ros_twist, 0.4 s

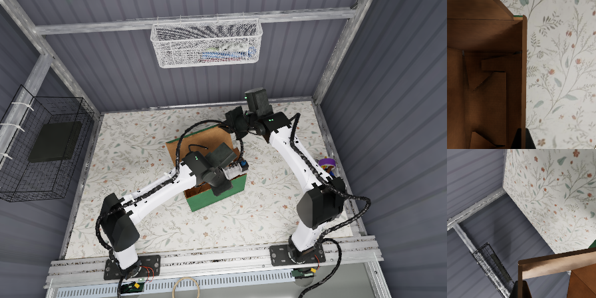R 413 -51 284, 37 76 -54, -63 -22 -75, 2. L 238 -56 152, 11 -32 -94, -94 -33 0, 2. Camera -87 -37 962, 51 -2 -86, -7 -100 -1

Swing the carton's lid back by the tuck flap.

right_twist: {linear: {x: 0.010, y: 0.003, z: -0.011}, angular: {x: 0.01, y: -0.05, z: 0.00}}
right_gripper: {position: 0.000}
left_twist: {linear: {x: 0.012, y: 0.005, z: 0.000}, angular: {x: 0.00, y: -0.06, z: 0.02}}
left_gripper: {position: 0.000}
